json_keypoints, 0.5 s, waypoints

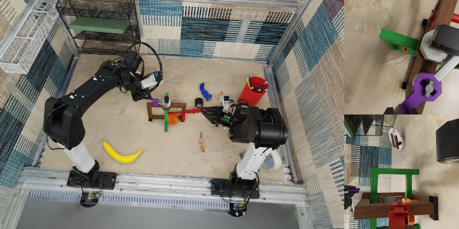R 334 -164 87, 47 86 -19, 1 -22 -98, 14. L 341 90 178, 18 -47 -87, -93 -36 0, 13. Camera -184 -28 946, 49 1 -87, 6 -100 2
{"right": {"points": [277.7, -267.7, 109.6, 334.3, -160.8, 103.5, 334.5, -168.1, 70.5]}, "left": {"points": [319.1, 145.5, 282.1, 325.1, 83.7, 178.1, 356.2, 95.6, 178.2]}}

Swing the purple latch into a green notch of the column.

{"right": {"points": [277.8, -267.7, 108.9, 334.3, -162.2, 96.1, 334.4, -166.5, 76.5]}, "left": {"points": [304.1, 144.0, 282.0, 326.2, 86.8, 178.3, 343.4, 97.0, 178.3]}}
